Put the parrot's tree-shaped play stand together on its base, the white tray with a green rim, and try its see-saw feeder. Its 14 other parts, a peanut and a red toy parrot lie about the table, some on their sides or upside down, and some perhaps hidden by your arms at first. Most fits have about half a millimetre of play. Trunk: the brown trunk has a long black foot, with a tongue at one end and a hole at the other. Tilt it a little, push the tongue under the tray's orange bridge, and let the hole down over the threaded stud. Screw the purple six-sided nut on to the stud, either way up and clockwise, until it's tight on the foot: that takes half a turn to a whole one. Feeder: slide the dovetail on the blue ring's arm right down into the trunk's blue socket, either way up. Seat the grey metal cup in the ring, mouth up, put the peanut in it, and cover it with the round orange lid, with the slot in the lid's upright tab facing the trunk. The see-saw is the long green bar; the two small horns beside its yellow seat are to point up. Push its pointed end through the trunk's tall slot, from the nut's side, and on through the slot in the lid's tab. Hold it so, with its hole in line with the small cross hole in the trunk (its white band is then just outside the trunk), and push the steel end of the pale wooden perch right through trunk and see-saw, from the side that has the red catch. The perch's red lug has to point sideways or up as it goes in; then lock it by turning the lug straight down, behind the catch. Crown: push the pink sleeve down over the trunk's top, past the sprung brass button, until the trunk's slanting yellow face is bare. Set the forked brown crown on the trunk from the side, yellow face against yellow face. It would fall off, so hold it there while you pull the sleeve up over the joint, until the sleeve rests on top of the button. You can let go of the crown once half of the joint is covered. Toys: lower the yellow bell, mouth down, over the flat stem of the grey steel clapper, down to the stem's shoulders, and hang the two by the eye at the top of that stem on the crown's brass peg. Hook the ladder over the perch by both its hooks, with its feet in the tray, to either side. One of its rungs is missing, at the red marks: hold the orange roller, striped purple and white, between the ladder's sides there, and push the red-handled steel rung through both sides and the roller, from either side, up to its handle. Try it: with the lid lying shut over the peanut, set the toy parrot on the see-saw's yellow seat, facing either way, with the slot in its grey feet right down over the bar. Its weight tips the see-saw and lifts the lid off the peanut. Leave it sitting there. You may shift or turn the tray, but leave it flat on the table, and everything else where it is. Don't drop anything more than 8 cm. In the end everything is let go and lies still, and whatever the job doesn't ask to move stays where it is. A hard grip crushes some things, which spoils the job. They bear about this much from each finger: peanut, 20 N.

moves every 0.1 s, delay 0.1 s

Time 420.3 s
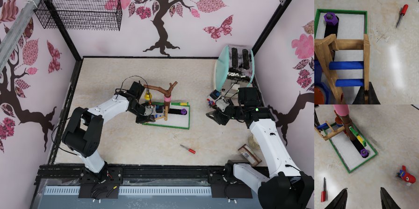C560 R560686350448574543565501576051 L495711349561579490490495401005

L510488505504501500497
L512487505504501499497
L514486505505501498497
L515489505505502498497
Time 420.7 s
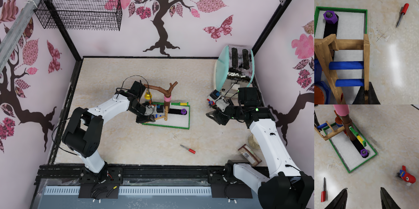C560 R560686350448574543565501576051 L495711349558581490492494401005

L516493506506502497497
L518495506506503496497
L519498506506503496497
L519500506506504496497
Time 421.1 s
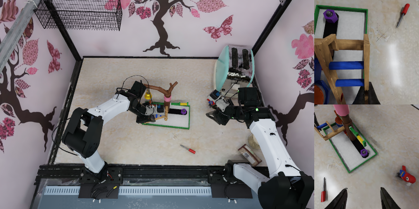C560 R560686350448574543565501576051 L495711348558581491493493400005

L519502506506504496497
L520504506507504496497
L520506506507504496497
L520506506507504496497
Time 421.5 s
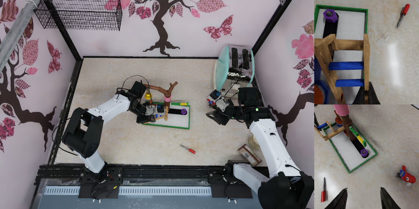C560 R560686350448574543565501576051 L496711348558581491493493400005

L519505506506504496497
L518504505505504497497
L517504504504504497497
L517504504504504497497
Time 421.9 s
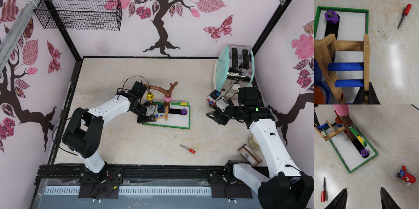C560 R560686350448574543565501576051 L496711349558581492493495400005

L517504504504504497497
L517504504504504497497
L517504504504504497497
L507501503503503499497
L498498501502502500497
L496497501501501501497
L495495501502502501497
L493494502503503501497
L493491503504504501497
L493489504504504501497
L495489505505503500497
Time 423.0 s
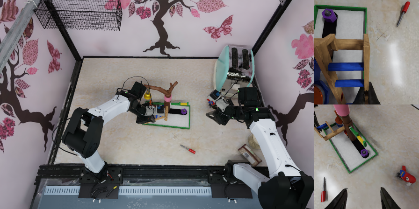C560 R560686350448574543565501576051 L495712348557582490491494401005

L497489507505502500497
L500488508505502499497
L503486508505501499497
L506485508505501499497
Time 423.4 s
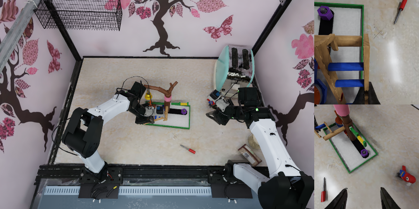C560 R560686350448574543565501576051 L494711347556582489490494401005

L508485508505501499497
L509485508505501498497
L510485507505500498497
L510486507504500499497
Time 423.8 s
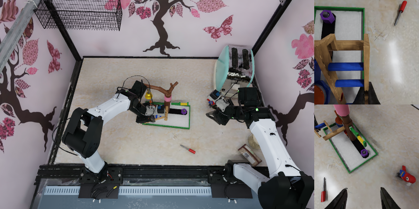C560 R560686350448574543565501576051 L495710348556582490489495401005

L511486506504500499497
L510486506504501498497
L508489505504501499497
L508489505504501498497
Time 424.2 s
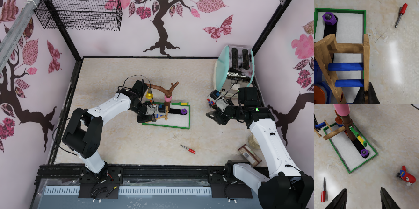C560 R560686350448574543565501576051 L496709348556582490490495401005

L508489505504501498497
L508489505504501498497
L508489505505501498497
L507490505505501498497
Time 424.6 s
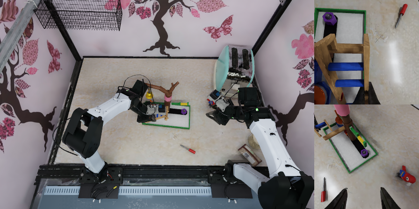C560 R560686350448574543565501576051 L496709348556582490491494401005

L506491505504501498497
L506491505504501498497
L506492505504501498497
L505493505504501498497
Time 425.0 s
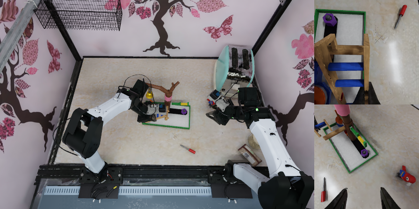C560 R560686350448574543565501576051 L497708348556582490490495401005

L503495505504501498497
L502496506503500499497
L501497506
L501497506
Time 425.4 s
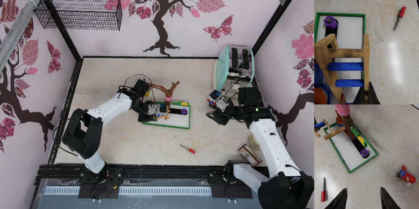C560 R560686350448574543565501576051 L498707348556582491489496401005

L501497505
L499497502
L496498498500500500497
L494497496
L491498494
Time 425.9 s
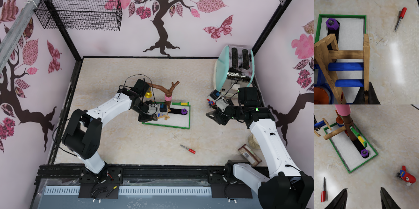C560 R560686350448574543565501576051 L499705349557582493489499401005

L484506487495499503497
L480512483492499504497
L478515481490499505497
L477517480489499505497
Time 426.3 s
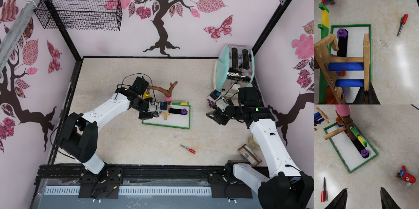C560 R560686350448574543565501576051 L500700351560580498488507401005

L475520479488499506497
L473521477487499506497
L473521475486499506497
L473521474486499506497
